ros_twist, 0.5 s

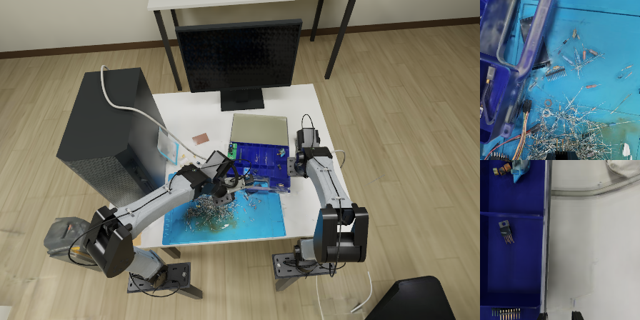R 307 -272 113, 36 -4 -93, -10 -99 0, 17. L 230 -19 122, 18 -38 -91, -98 -15 -13, 9. Camera -141 -42 931, 53 -2 -85, -8 -100 -3

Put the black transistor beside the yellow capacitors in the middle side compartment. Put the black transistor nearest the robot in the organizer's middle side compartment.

right_twist: {linear: {x: -0.136, y: -0.168, z: 0.023}, angular: {x: 0.22, y: 0.67, z: -0.61}}
right_gripper: {position: 0.040}
left_twist: {linear: {x: 0.109, y: -0.215, z: -0.001}, angular: {x: -0.06, y: -0.14, z: -0.11}}
left_gripper: {position: 0.003}
